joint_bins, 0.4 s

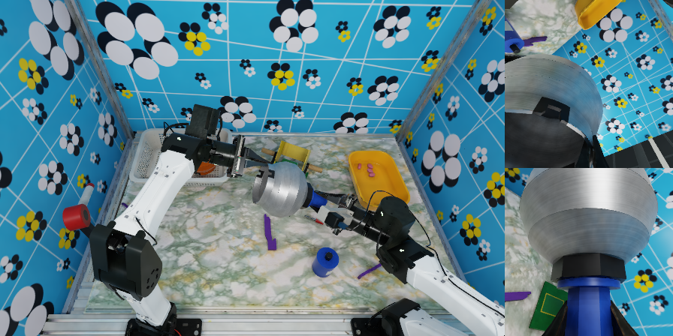R joints 24 54 29 20 -30 -53, 268 -95 253, 58 81 -9, 57 -32 76, 36. L joints -18 95 95 -46 66 -101, 322 38 334, -1 -96 -29, 81 -18 56, 4. Camera -126 86 876, 62 -2 -78, -1 -100 2

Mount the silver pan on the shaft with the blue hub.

111 140 147 77 112 132 0 132 124 131 125 131 151 0
